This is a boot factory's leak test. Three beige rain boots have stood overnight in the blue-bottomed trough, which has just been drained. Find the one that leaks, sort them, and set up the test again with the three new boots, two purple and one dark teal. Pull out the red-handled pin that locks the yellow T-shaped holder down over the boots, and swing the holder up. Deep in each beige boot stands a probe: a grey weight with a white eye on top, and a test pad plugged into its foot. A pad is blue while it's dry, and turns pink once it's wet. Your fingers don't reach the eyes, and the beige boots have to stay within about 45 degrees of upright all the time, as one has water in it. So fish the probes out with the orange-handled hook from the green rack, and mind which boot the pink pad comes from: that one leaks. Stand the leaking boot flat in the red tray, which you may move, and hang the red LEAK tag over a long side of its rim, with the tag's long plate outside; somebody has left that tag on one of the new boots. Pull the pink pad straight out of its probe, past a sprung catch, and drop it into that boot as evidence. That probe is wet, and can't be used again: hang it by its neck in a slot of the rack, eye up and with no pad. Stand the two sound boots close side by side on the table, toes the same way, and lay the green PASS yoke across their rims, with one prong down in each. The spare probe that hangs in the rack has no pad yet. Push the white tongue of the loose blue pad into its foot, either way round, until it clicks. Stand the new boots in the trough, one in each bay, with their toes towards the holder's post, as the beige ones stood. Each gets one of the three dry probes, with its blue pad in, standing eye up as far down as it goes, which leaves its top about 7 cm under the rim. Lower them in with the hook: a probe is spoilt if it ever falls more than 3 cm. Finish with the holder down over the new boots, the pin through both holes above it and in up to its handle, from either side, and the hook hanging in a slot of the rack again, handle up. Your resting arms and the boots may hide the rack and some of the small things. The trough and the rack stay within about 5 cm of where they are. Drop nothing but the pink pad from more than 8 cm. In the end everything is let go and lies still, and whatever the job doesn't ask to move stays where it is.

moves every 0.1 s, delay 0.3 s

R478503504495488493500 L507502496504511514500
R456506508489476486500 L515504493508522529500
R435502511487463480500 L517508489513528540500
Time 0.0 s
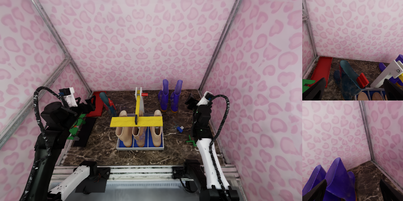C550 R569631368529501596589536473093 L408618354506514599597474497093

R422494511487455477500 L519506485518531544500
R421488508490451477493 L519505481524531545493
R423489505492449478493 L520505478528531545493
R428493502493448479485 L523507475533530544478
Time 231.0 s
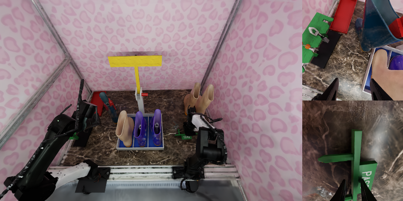C550 R568718342506600497503497400026 L412651337481576562593495535054

R500502498 L563493491508502502507
L550498489506502501506
L539498490505502500500
L518496496505499500500
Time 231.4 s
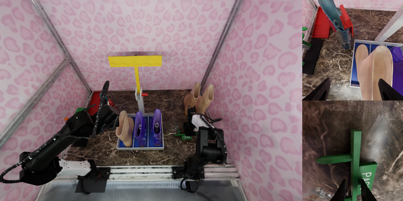C550 R568719342506600497503497400026 L438646336491572569599498515080

L505493500505498500500
L497492503504497501500
L496493504504497501500
L496493504504497501500
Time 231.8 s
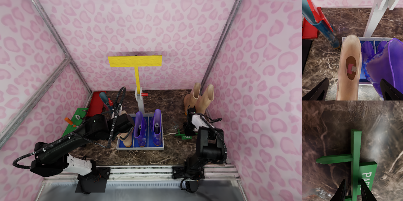C550 R568719342506600497503497400026 L452648332495571570600498509083

L496494504504497502500
L497495503503498501500
L498497502
hold
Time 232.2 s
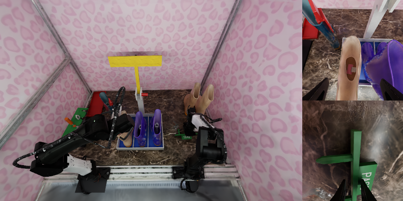C550 R568719342506600497503497400026 L452647332495570572599497510083

hold
hold
hold
hold
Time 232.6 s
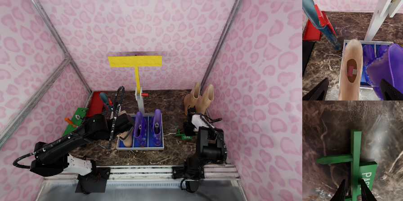C550 R568719342506600497503497400026 L451646333493568573599498511083

hold
R500501499500500500473 L505507510501502498500
R500501499500500500473 L509514520502504496500
R499501503502500500490 L507523527502504497491
R499502502501499500492 L503524528501503497491
R499502502501499501492 L499522524500503497486
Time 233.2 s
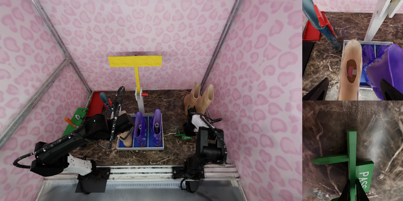C550 R569718341506600495503495400009 L452647334493567574599498511083

R500502502501500500492 L495522520498502499491
R500488494497499500492 L497515512499502499495
R499474487494498500492 L501507506499503498500
R505458488493490496492 L504502501500503497500
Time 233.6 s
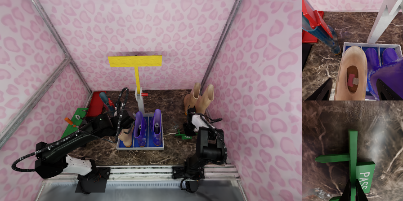C550 R569718342507600496503496400008 L450656342491567573599500512069

R511444494495483491492 L503501500499503497500
R517436501498470485492 L502501499499503497500
R521435501497461480492 L501501499499502497500
R522435501496456477492
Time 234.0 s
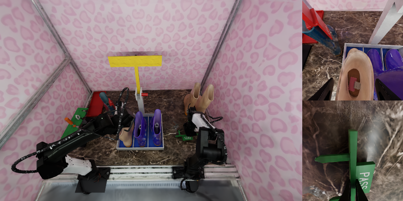C550 R570714339509599490506489401008 L449658345490567573599501513067

R523435503496454476492
R521433507499453475492
R520430510501453474492
R518427515503453474492
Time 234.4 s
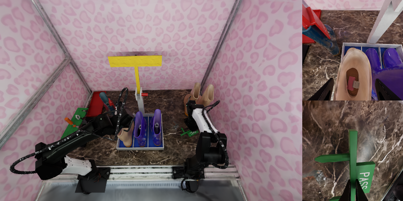C550 R574696344529596495537484409008 L450659344493568573599499510067

R516425520505453474492
R514424525506453473492
R512423528507453473492
R510421534509453473492
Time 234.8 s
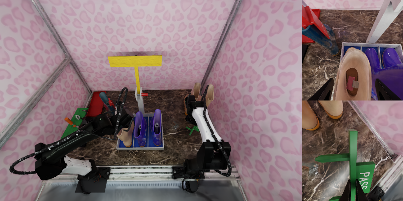C550 R577678350548587514570472434008 L450659344494568573599498510067

R509418539511453473492
R508418543512453471492
R508418545513453470492
R507421548513453468492
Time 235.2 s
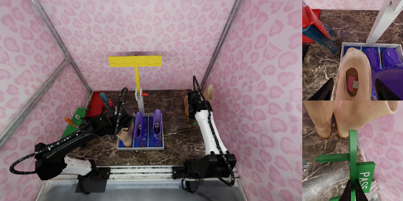C550 R577660358554575539584455470008 L450659344494568573599498510067

R505422551513453467492
R504428555514453465492
R503433558515453463492
R503448561514455462492
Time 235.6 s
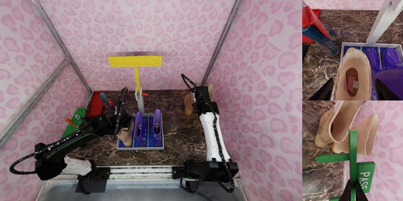C550 R578646368549561563576435505008 L450659344494568573599498510067

R503460562512456462492
R505475553508463468492
R508482544506470475492
R502477528508479483492
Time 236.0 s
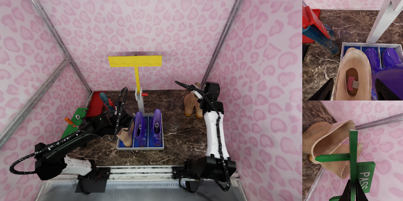C550 R581639381536547581546416529008 L450659344494568573599498510067

R496470518510485489492
R491469513511489493492
R491468510512492496492
R492468509512494497492
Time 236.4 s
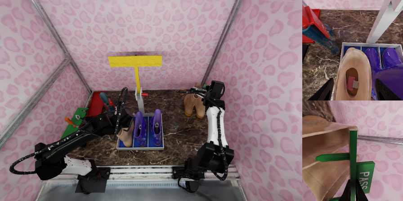C550 R585644390525546585521411541008 L450659344494568573599498510067

R494469508511495497492
R495472506510496498492
R497475503508497498492
R498479501507499499492
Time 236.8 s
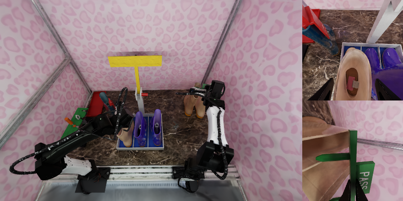C550 R584643392522543588516410540008 L450659344494568573599498510067

R499484500505500499492
R500491498
R500494497
R500496497
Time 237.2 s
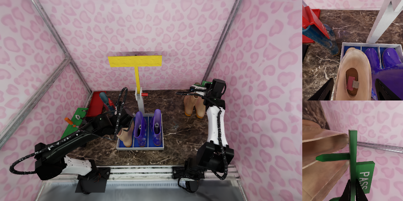C550 R583638393519537591514407535008 L450659344494568573599498510067

R500498498
R501501498
R501502499
R501503499
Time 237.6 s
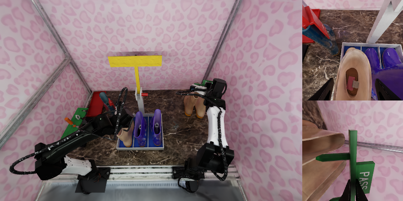C550 R583636393519535592513406533008 L450659344494568573599498510067

R501503499
R501503499
R501503500
R500503500
R500503500
R500503500
R500503500
R500503500
R496496505511490498492 L500500500500500500460
R492489511524481496492 L500500500500500500460
R494503509521483496492 L500500500500501500460
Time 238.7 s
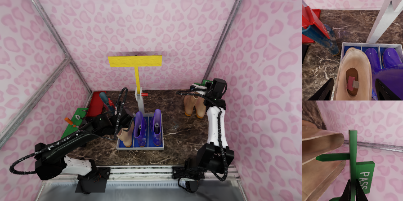C550 R583635393520535592513406533008 L450659344494568573599498510067

R497512508515489496492 L501501500500501500471
R495518506510493497492 L501501500500501500481
R496523503506495497492 L501501500500501500483
R496525501503496498492 L498494498499501502483
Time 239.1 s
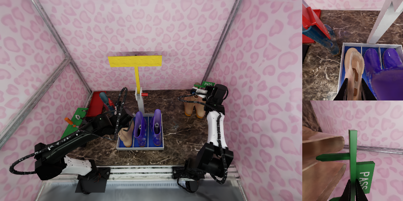C550 R583640393511524596512403523008 L449659344493568573599498511020

R497525500501497499492 L495487496499501504483
R498515501501498498492 L494475495498501504490
R499507501 L495462496498501503490
R499507501 L497452499
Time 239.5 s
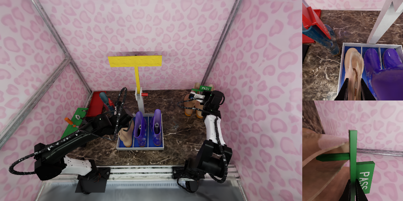C550 R582650393508522597511403521008 L449659344493568573599498511019

R499507501 L498446501501500499490
R499507501 L501450504504499496490
R499507501 L505455507505499494490
R499507501 L504470507505499496490
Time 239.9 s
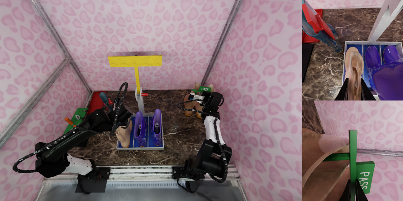C550 R582651393508521598511403520008 L449650342492572569600502509019

R499507501 L503481507504499497490
R499506500 L501488506504499498490
R499506500 L501489505504499498490
R499506501 L503487506505499497490
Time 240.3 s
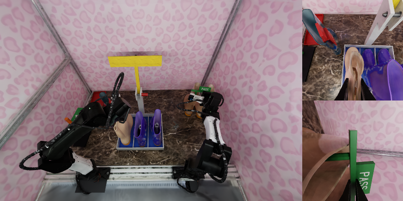C550 R582651393508520598509402519008 L450640343495571570600499509019

R499506501 L504486507506499496490
R499506500 L504487507506499496490
R500506500 L503489506505499497490
R500505500 L502491505504499498490
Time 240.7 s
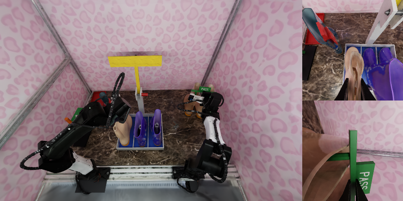C550 R582651393507520598508402519008 L449640343494572569600500509019

R500505500 L501493504504499499490
R500505500 L500497504
R500505500 L499499502
R500505500
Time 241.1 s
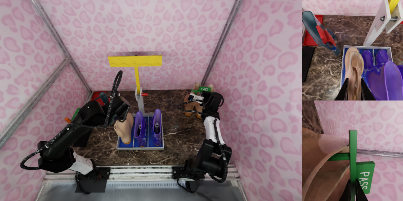C550 R582651393507520598508402519008 L450638344496571571600496509019

R500505500
R500505500 L499502499
R500505500 L499502499
R500505500 L499502499
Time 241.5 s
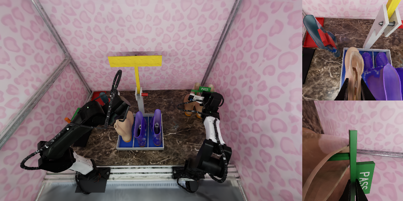C550 R582651393507520598508402519008 L450637345496569573599496510019

R500505500
R499505500
R499505500
R499505500
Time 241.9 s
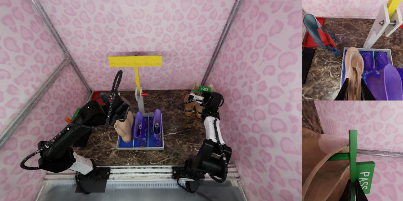C550 R582651393507519598508402519008 L450637345495569572599497510019

R500504500
R500504500
R500504500
R500504500
R500504500499500501520 L497499493500506499490
R500504500499500501520 L495499487499511499490
R500503500499500501516 L484500474499517500490
R500496499 L476500465498520500490
R501493489 L467504460497518500490
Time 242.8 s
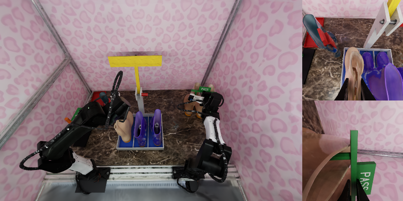C550 R582653393506521598509402520019 L449638344496569573600497508019

R502489479 L462505459496515500490
R502489480 L460508466496507500490
R502485485503501499500 L460511472496501501490
R501483492504501498500 L463512483495494501490
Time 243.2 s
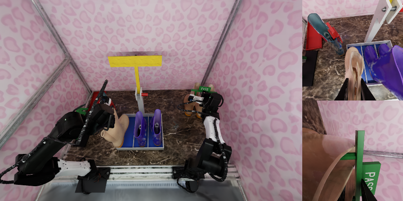C550 R581654393506522597510403522027 L438637334507567574600497494019

R500476496507501496500 L466512491496488500490
R501469498509501495500 L470510504497483499490
R502468498510501495500 L473508512498479498490
R502469499510501495500 L474506525499476497490
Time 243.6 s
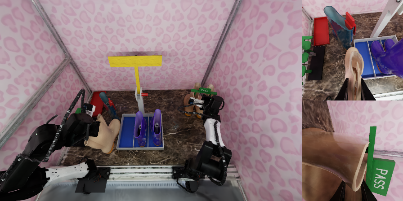C550 R582659389505529596513405528027 L422637325506567574600496496019

R502474500509501496500 L475504533500476496490
R503482501506501497500 L477503544501478496490
R503490502503500498500 L482502554501482496490
R502495501 L488503562501487496490
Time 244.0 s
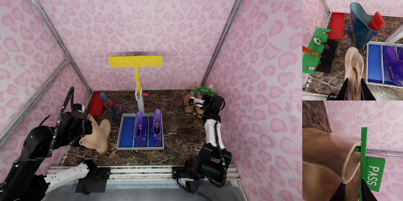C550 R581655388505525597512404524027 L409639327487567573598496521019

R502496501 L491501565502491495490
R501497501 L493498567503496495490
R500497501 L493492565505498494490
L493488566506501495490
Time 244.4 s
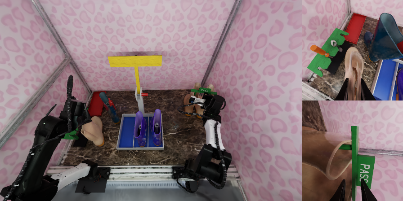C550 R582652388506521597510403521027 L397642339466568565588500547019

L493490567506502495490
R500502501 L492493567505504496490
R500502500 L492495567504505496490
R500503500 L491494567504506496490
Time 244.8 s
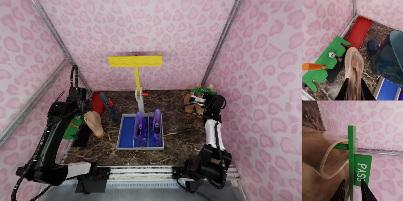C550 R582651388506520598509402520027 L391643357460570560584501555019

R500503500 L490493567505507496490
R499503500 L488493566507508496490
R499503500 L488493564507509497490
R499503500 L489495559507509497490
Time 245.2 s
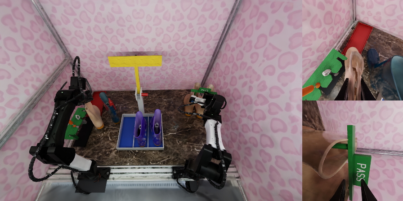C550 R582650388506520598509402520027 L384644375459570558583502556019

R499503500 L492495555507510497490
R500503500 L494496550507511496490
R500503500 L495495548506513496490
R500503500 L496494547507517496490
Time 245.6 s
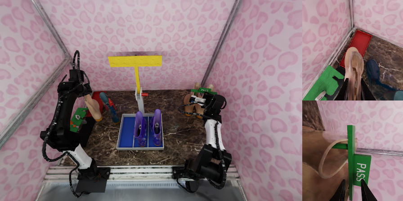C550 R582650388506520598509402520027 L377646391460570560584501554019

R500503500 L496494546507520496490
R500503500 L495497538507525495490
R500503500 L494497533507530495490
R500503500 L492497524507527496490
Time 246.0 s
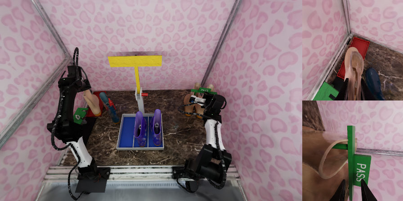C550 R582650388506520598509402520027 L372646403465569564588500548019

R500502500 L491494521508523497490
R500502500 L500491518508518497490
L509487518508514497490
L515486516508512496490
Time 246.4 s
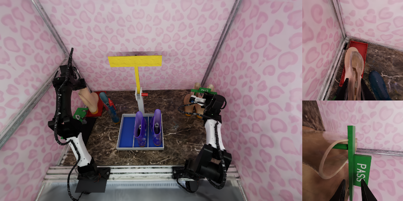C550 R582650388506520598509402520027 L363649409476569568594499534019

L518488514508511495490
L517491513507510494490
L516491512507509494490
L514491512507508495490
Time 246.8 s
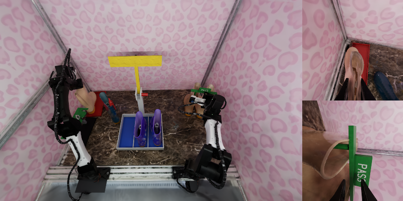C550 R582651388506521598509403520027 L360649410479568570596501529019

L512491511506506496490
L508492510505505497490
L506494507504503498490
L504497504503502499490
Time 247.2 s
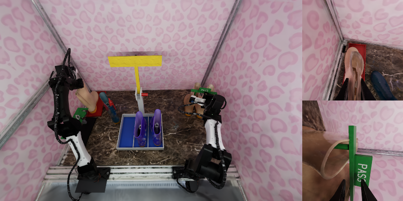C550 R582651388506521598509403520027 L362648412484568572597497524019

L503499501
L502501499
L502497496
L501496496
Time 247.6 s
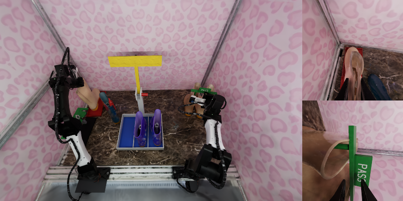C550 R582651388506521598509403520027 L363647415488565575598494521019

L501496496
L501495496
L501494496
L500492497
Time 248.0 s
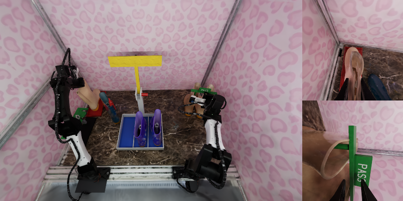C550 R582651388506521598509403520027 L364648415488565575598494521019

L500490497
L500491497
L500494498
L500497499
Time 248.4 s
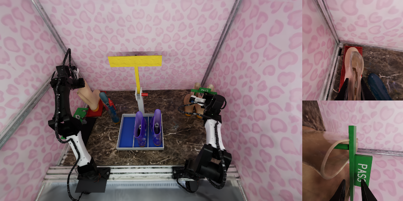C550 R582651388506521598509403520027 L364649415488566574598494521019

hold
L499503501
L499503501
L499503501
